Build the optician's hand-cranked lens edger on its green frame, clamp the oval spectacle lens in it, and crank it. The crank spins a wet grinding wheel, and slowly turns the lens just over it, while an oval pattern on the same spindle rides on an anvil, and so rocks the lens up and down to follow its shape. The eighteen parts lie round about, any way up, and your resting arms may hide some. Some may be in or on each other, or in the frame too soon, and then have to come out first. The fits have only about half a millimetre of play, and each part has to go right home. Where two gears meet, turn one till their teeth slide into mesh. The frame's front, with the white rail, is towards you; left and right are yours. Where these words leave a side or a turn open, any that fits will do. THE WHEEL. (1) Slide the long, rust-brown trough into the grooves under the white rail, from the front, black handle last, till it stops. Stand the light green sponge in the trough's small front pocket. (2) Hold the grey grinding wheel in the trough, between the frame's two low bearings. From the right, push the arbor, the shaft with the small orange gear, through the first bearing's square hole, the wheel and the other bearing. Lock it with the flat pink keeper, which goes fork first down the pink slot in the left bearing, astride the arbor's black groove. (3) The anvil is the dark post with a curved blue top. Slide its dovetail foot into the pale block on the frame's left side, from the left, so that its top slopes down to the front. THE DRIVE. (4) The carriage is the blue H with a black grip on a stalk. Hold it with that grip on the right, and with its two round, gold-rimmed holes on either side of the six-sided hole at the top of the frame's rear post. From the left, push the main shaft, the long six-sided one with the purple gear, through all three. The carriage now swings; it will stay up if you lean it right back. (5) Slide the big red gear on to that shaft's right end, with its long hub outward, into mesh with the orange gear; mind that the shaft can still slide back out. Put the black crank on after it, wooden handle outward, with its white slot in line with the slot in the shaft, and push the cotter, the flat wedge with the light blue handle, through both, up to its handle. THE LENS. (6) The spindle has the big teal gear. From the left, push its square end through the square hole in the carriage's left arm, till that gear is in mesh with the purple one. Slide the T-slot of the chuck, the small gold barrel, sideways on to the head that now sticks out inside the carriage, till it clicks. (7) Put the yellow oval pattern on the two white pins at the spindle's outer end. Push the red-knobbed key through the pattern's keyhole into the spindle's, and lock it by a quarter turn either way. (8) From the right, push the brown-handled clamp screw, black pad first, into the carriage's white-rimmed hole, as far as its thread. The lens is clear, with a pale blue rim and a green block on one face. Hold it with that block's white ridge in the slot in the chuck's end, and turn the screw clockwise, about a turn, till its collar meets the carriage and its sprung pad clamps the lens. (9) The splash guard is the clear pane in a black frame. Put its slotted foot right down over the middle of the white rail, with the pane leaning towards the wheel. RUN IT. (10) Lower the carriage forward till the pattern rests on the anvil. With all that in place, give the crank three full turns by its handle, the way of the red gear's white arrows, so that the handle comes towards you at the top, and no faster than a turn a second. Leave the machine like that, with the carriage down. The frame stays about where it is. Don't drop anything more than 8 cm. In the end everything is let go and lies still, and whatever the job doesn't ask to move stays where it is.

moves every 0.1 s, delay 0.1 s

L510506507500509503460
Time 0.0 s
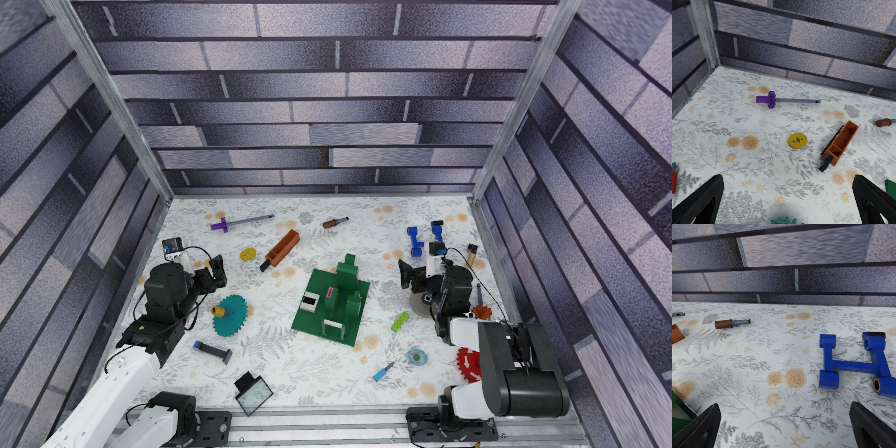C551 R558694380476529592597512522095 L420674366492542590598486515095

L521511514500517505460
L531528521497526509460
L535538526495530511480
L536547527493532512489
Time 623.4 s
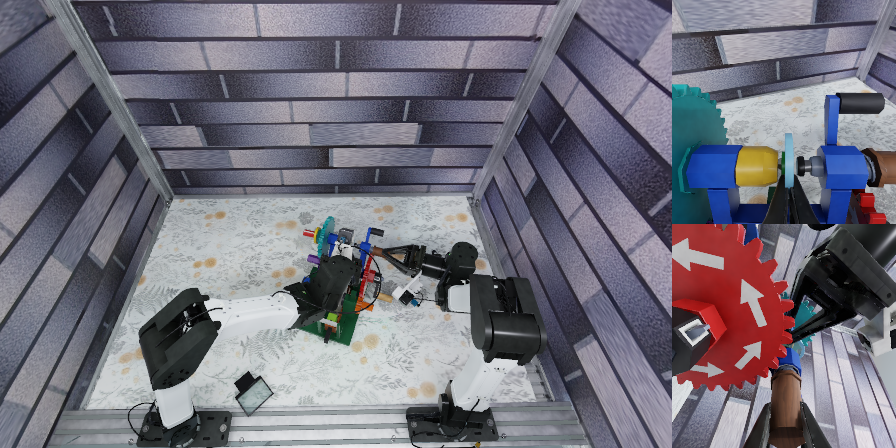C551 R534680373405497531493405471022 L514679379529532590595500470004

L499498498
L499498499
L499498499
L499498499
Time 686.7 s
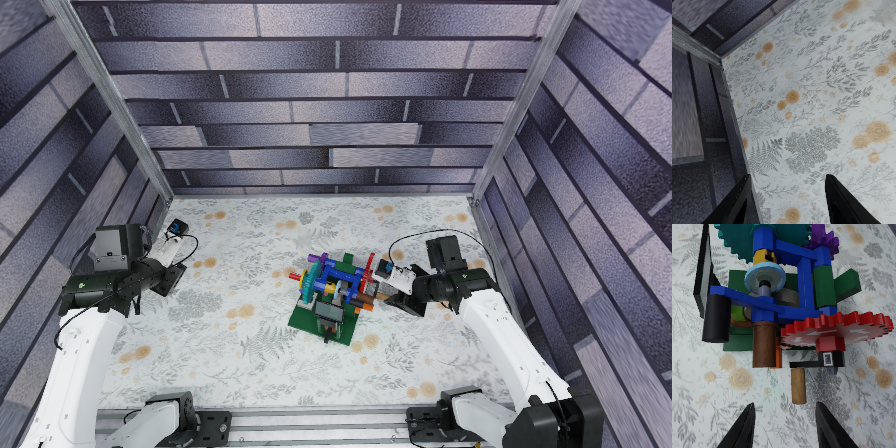C551 R537687347443575532537488592046 L409662356489575565586540468055

R511527514506494509500
R509520511504497507500
R507516507502499506500
R502509504501499505500
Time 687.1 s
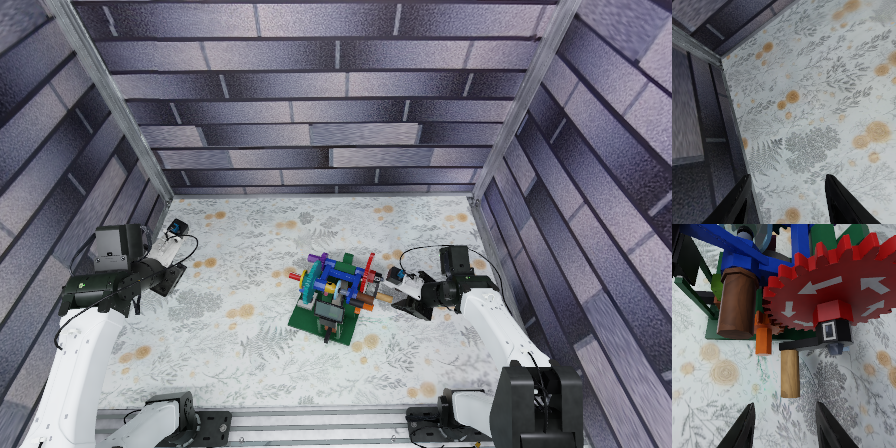C551 R541696349439572532536489593046 L409662356489575565586540468055

R499503502501499505500
R497500502501498504500
R497499501500499504500
R497500500500499503500
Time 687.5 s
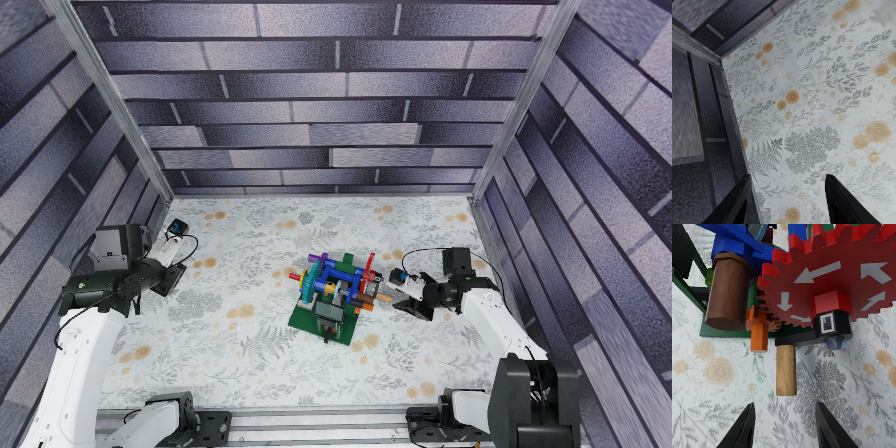C551 R542697350438571532535488593046 L409662356489575565586540468055

R497500500499500503500
hold
hold
hold
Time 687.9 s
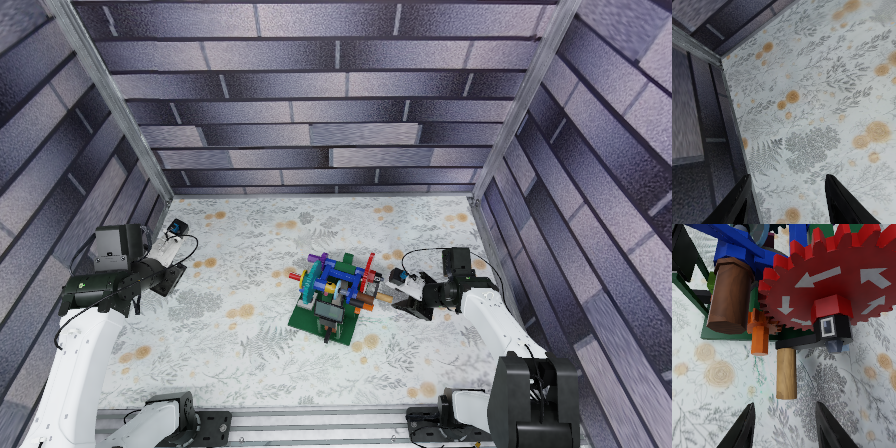C551 R541697350436570532535489593046 L409662356489575565586540468055

hold
hold
hold
R498503507505501500500
R496506514511503499500
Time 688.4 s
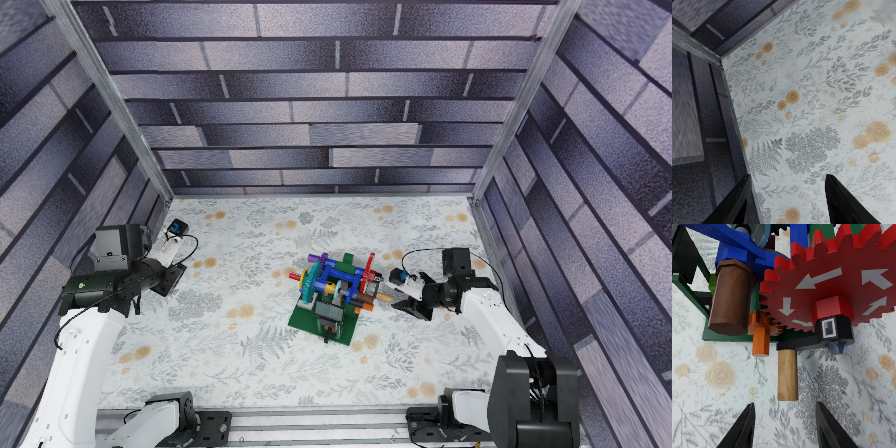C551 R541697350436569532535489593046 L409662356489575565586540468055

R493509514511502498500
R491507514511502498500
R491503514510501497500
R493504513507502497500
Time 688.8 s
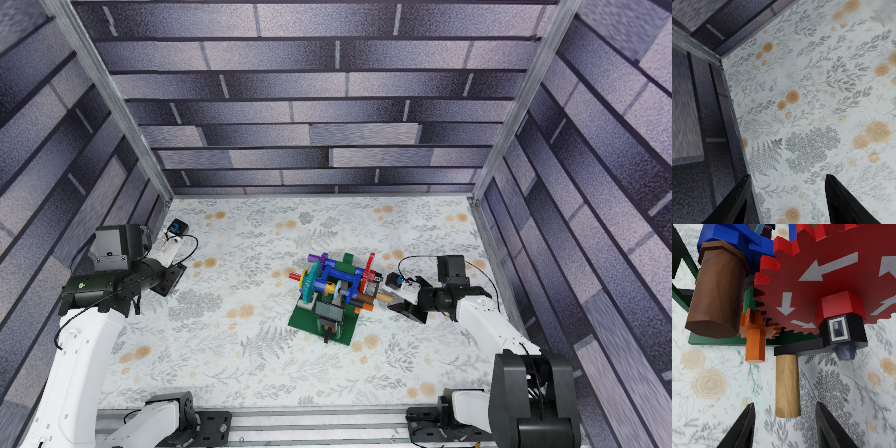C551 R538702351435567537536484592046 L409662356489575565586540468055

R494503511505502497500
R497503510503502497500
R497505506502501497500
R497507504501501497500
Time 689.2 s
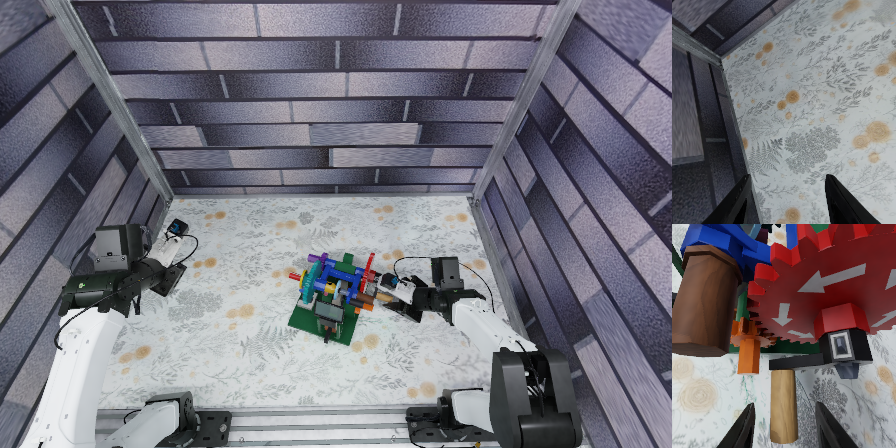C551 R536703353436566539537482591046 L409662356489575565586540468055

R496508502500500497500
R496508502
R498505503
R499502503501500497500
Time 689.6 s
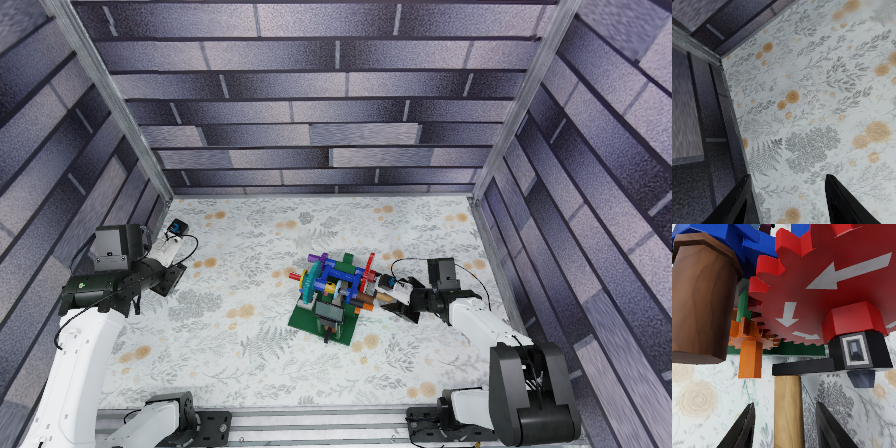C551 R535705353435566537536483592046 L409662356489575565586540468055

R500501504502500497500
R501501503502500497500
R501500504502500497500
R500500503502500497500
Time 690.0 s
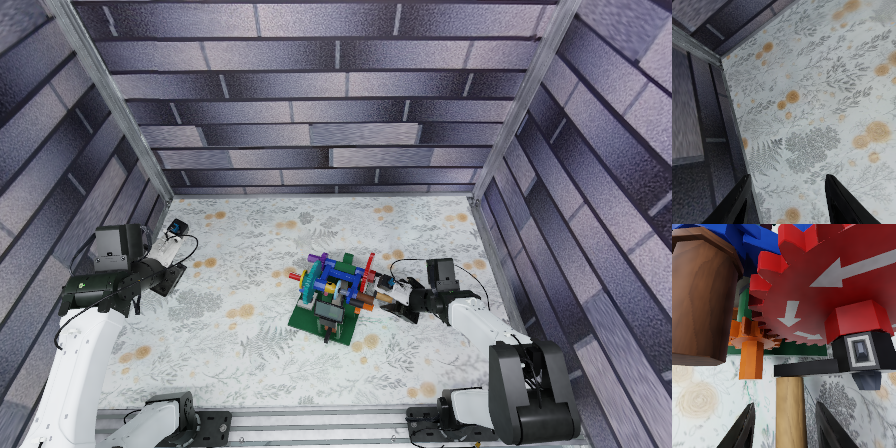C551 R535705353436567537536483592046 L409662356489575565586540468055

R500500503502500498500
R500499503
R501499503
R501499502
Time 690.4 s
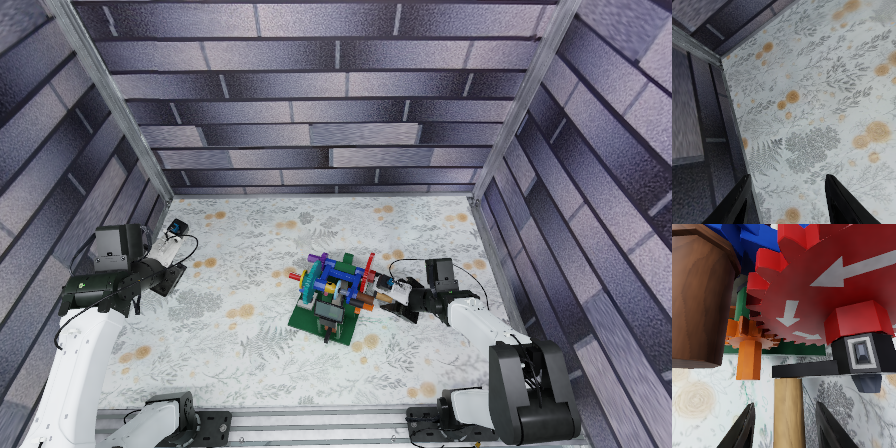C551 R535706353437567538536482592046 L409662356489575565586540468055

hold
R500499501500500500460
R500499501500500500460
R500499501500500500474
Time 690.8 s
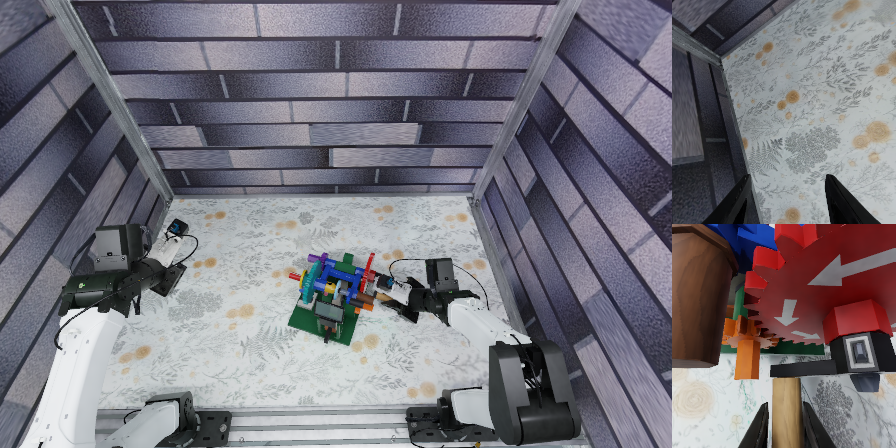C551 R535706353437567538536481591019 L409662356489575565586540468055

R499499501500500500483
R499499501500500500483
R500499501500500500483
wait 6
R501503506502500500490
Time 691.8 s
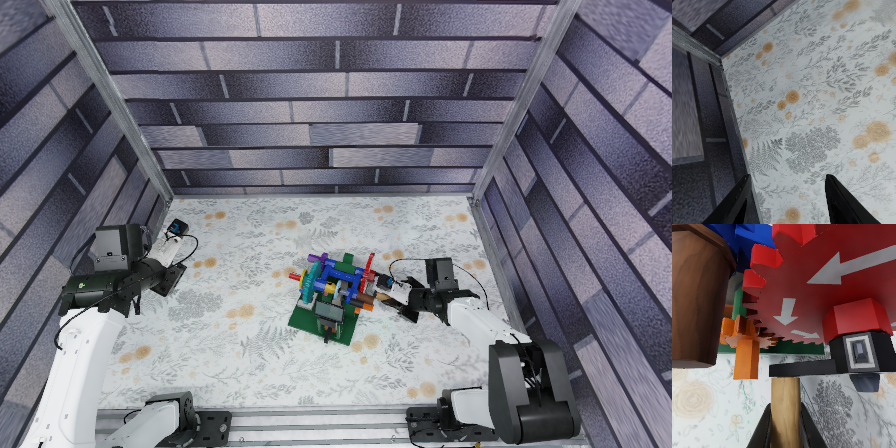C551 R535706353437568538536482592019 L409662356489575565586540468055

R503506511503499501490
R505510515502499501490
R506512517501499501490
R507510519
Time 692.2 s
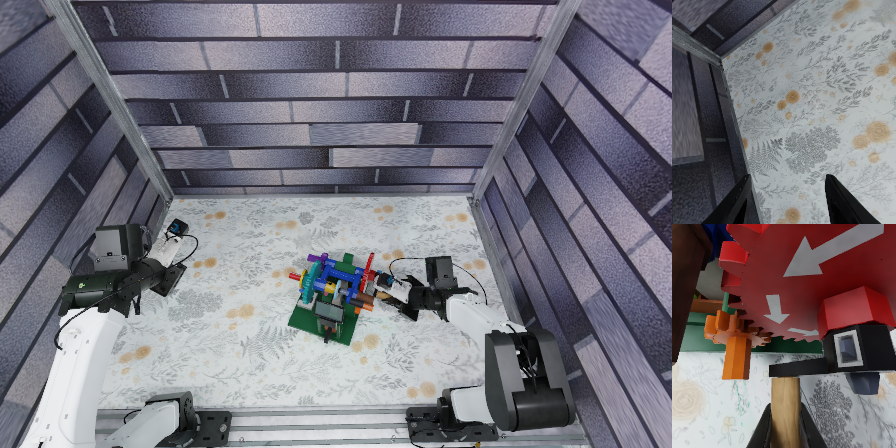C551 R536709356437568537536483592019 L409662356489575565586540468055

R507507521
R508504520501499500490
R508502518500499500490
R508498517
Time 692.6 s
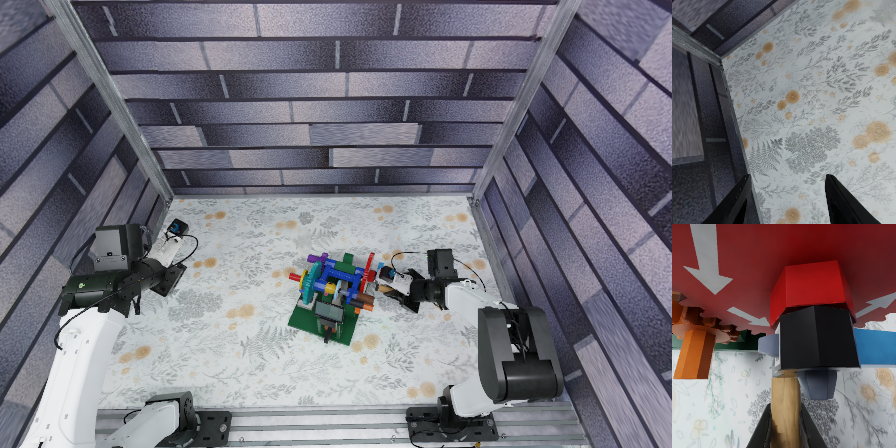C551 R538710363436568537535483592019 L409662356489575565586540468055

R508495517499500501490
R508491517
R508487517
R507483514
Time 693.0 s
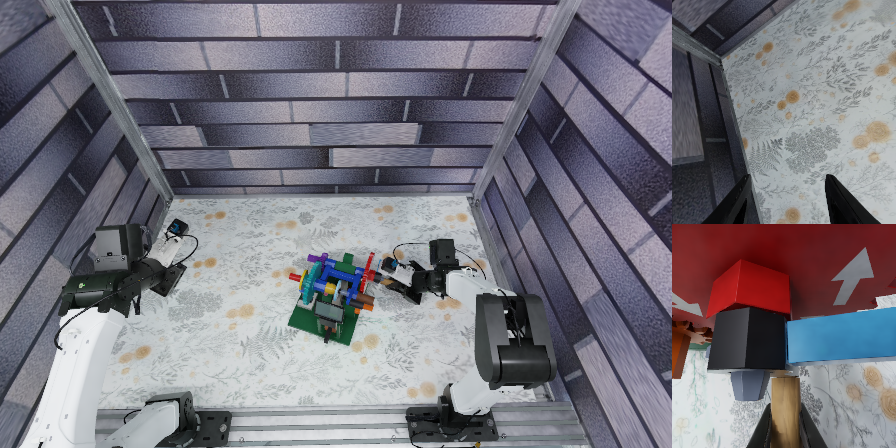C551 R540708367437569535535485593019 L409662356489575565586540468055

R507479513
R506476511502500501490
R504475507
R502475501
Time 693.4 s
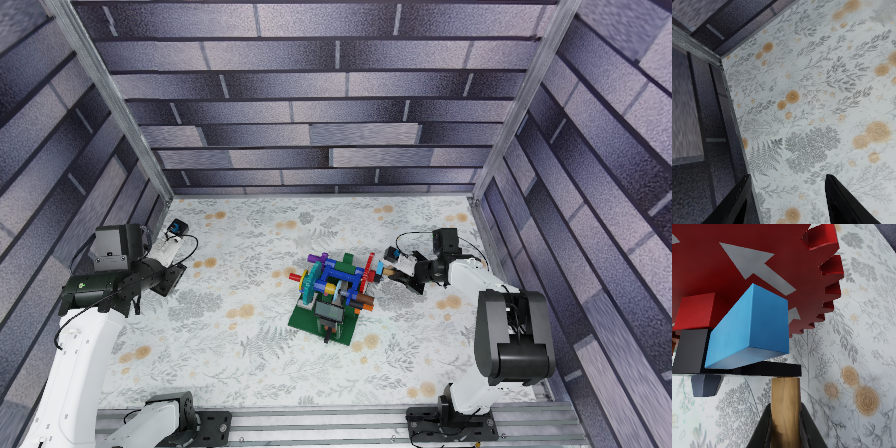C551 R542702372438569536535484592019 L409662356489575565586540468055

R501474497
R499472493
R498470490
R496470486501500502490
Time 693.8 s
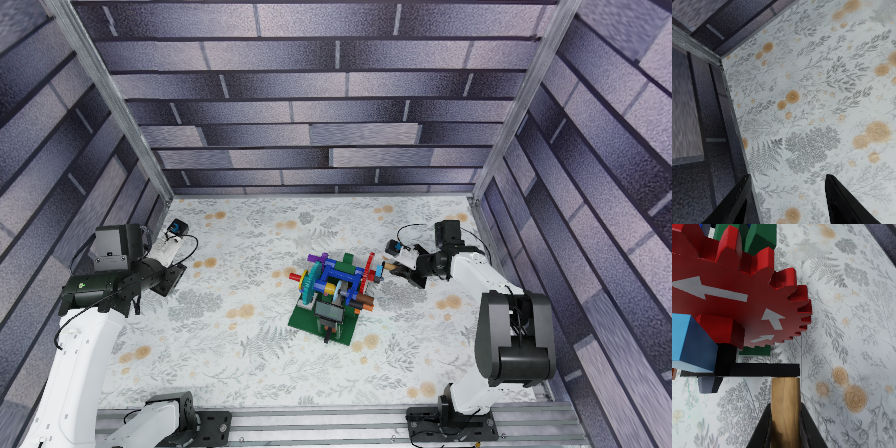C551 R542697372438569536535484592019 L409662356489575565586540468055

R495472482
R495476479500501502490
R494480477
R493484475
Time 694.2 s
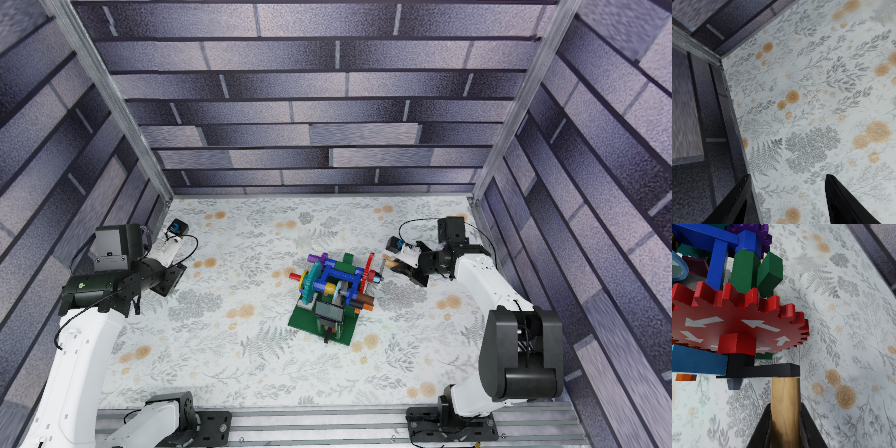C551 R541690369438569538536482592019 L409662356489575565586540468055

R493488474
R492493474500501502490
R492496473
R491500473500501502490
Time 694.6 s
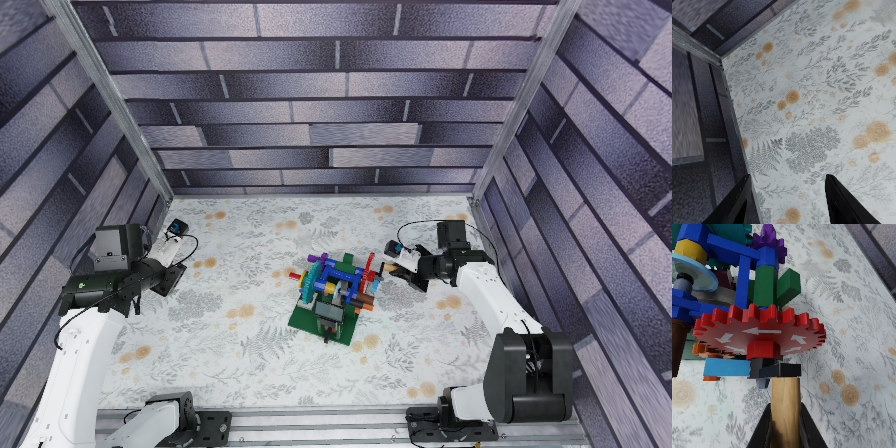C551 R539687363438568539536481591019 L409662356489575565586540468055

R491504474
R492508476500501503490
R491512477
R491516478499500503490
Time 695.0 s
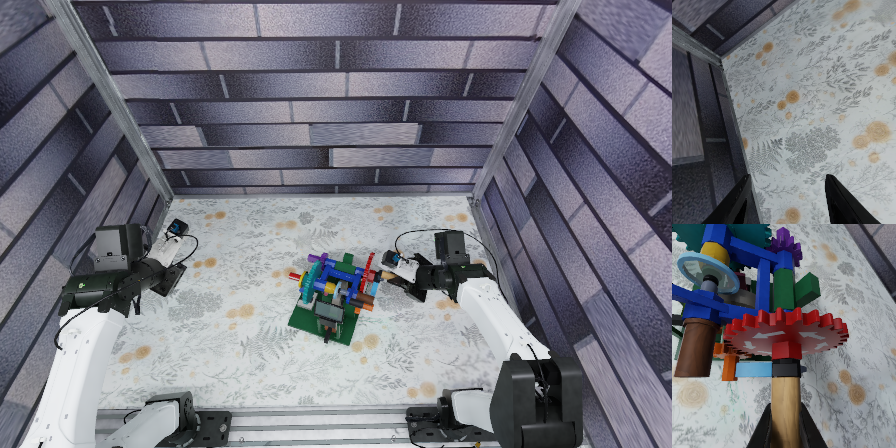C551 R537688358439567541536477590019 L409662356489575565586540468055

R491520480498500503490
R492524483497500503490
R492527485497499503490
R493532488496499503490
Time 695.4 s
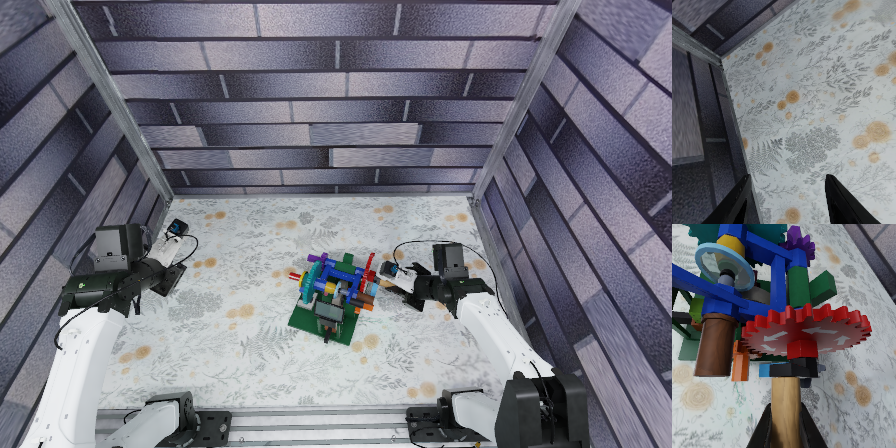C551 R536690354438566544536474590019 L409662356489575565586540468055

R494537490495500503490
R496536498497500502490
R500530506
R502523511
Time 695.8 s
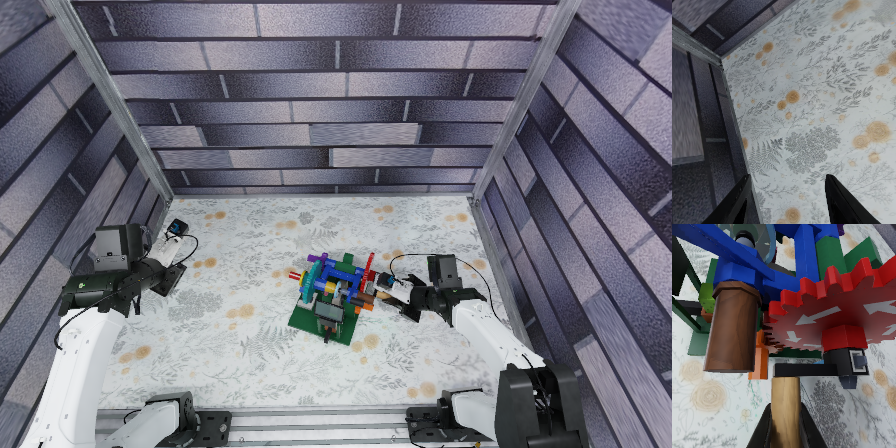C551 R535701351437568538535481592019 L409662356489575565586540468055

R503520513503500502490
R504518515503500502490
R504516516503499502490
R505513517503498501490
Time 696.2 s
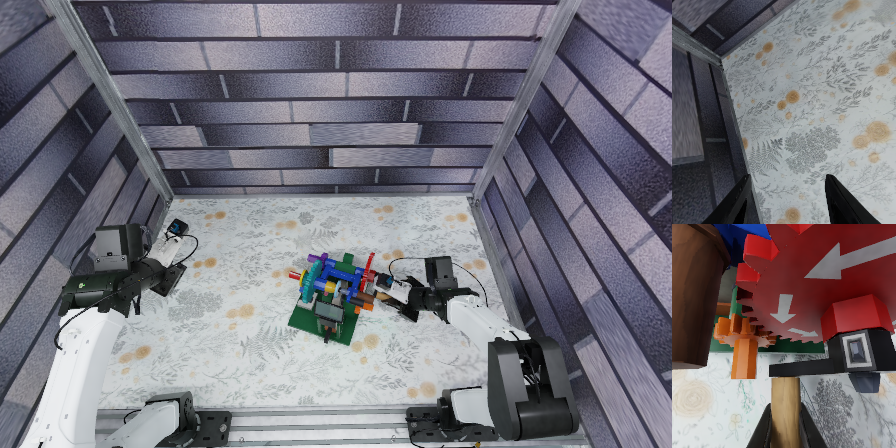C551 R536708355438568538536482592019 L409662356489575565586540468055

R505510517502498501490
R506507517
R507505516500499501490
R507502516
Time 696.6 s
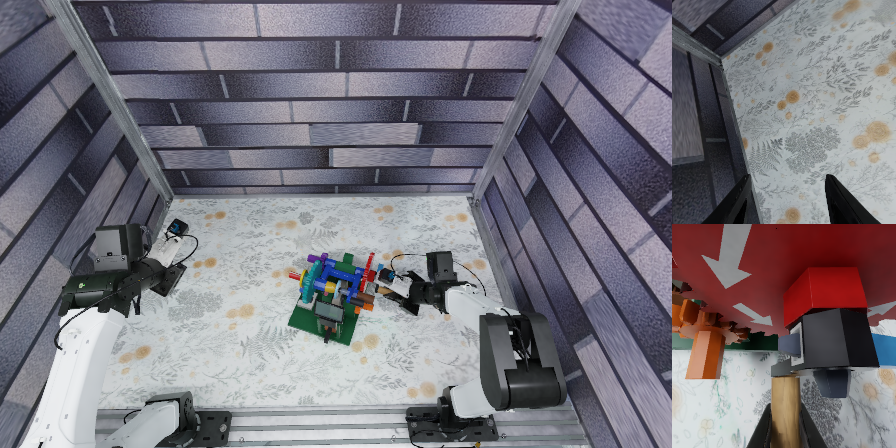C551 R538710361437568538536482592019 L409662356489575565586540468055

R507500516498499501490
R506497514
R506494514
R506491512
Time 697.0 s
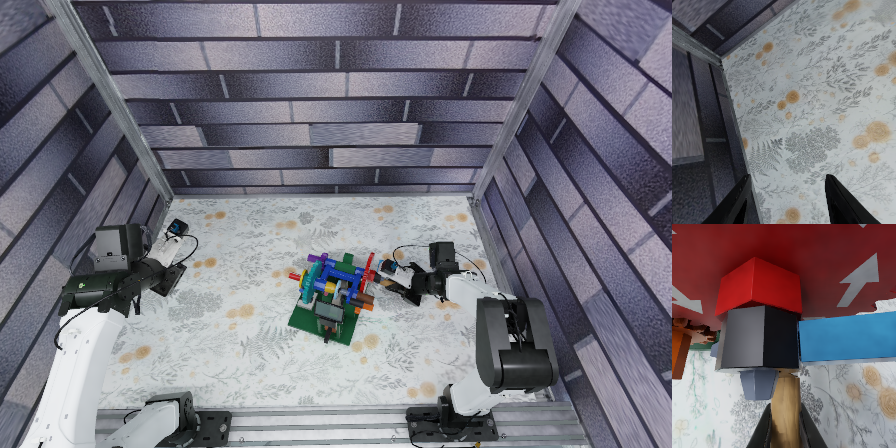C551 R540708367437568537535483592019 L409662356489575565586540468055

R506487512498500501490
R506483511
R505480510
R504477506
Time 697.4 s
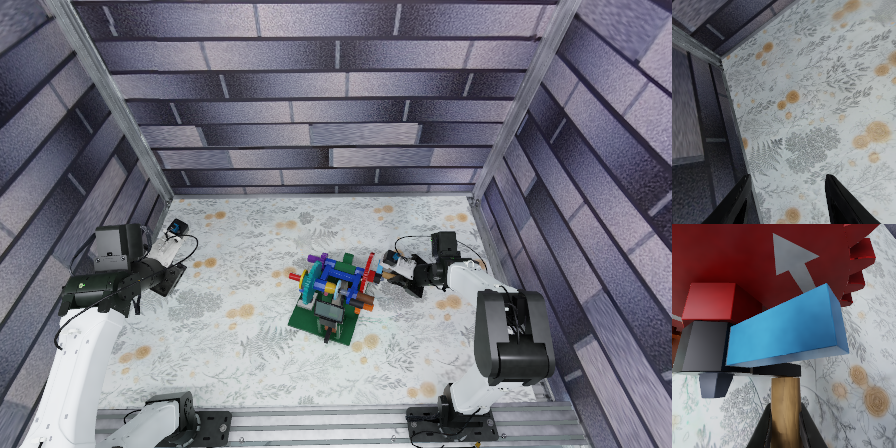C551 R541704371438569536535484592019 L409662356489575565586540468055

R503476503
R501475498
R500473495
R498471492
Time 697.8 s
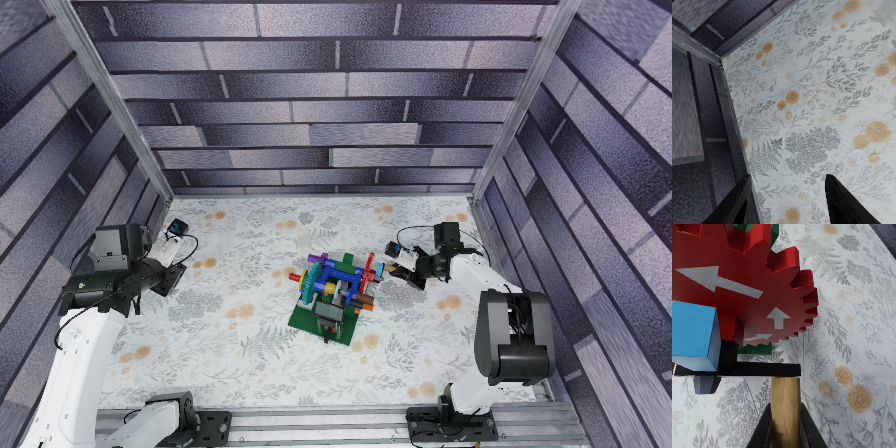C551 R542700372438570535536486592019 L409662356489575565586540468055

R497468488
R495470483502500502490
R495474480
R495481479
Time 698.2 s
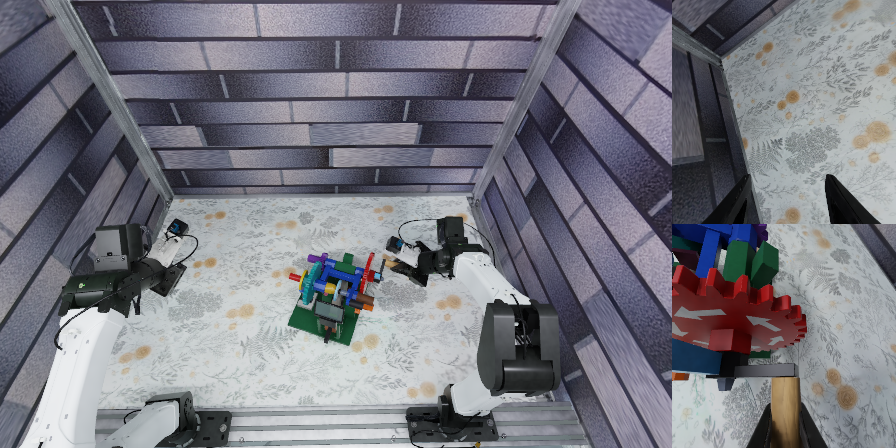C551 R541691370438569537535482592019 L409662356489575565586540468055

R495487481
R496491483500501502490
R497494485
R496496485
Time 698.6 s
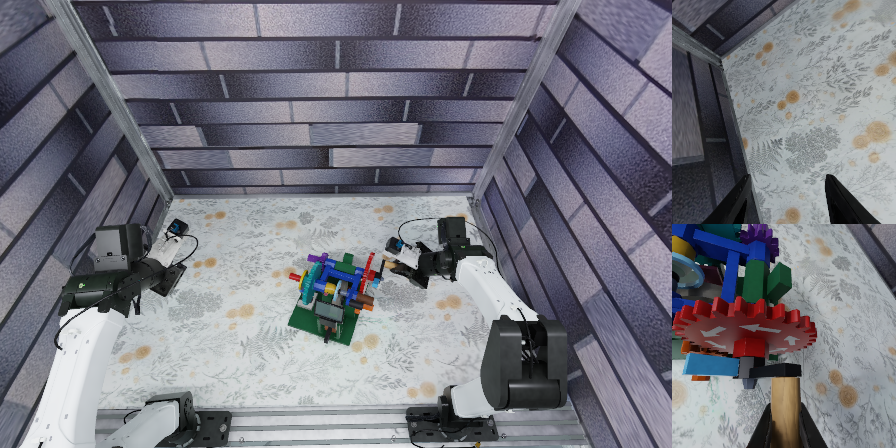C551 R540688367438569538536482592019 L409662356489575565586540468055

R496497485
R496498485
R496498486
R497499488
